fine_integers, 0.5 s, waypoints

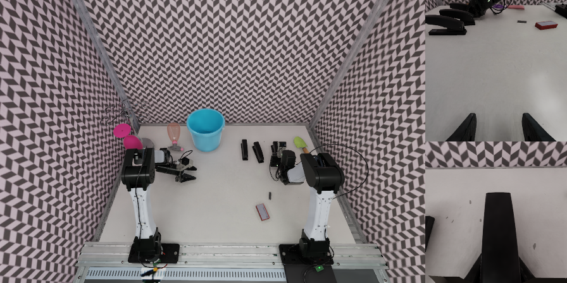R 501 -296 12, 89 -2 -45, -2 -100 0, 31. L 360 168 35, -1 -93 -38, -100 1 1, 51. Camera -120 53 885, 64 2 -77, 1 -100 -2
50101,-29644,1200,26648,-179,16428,3142,36039,16789,3509,14861,-14883,9866,5140

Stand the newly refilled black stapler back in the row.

50767,-29282,1214,26515,-71,16760,1916,36038,16789,3507,14865,-14873,9854,5184
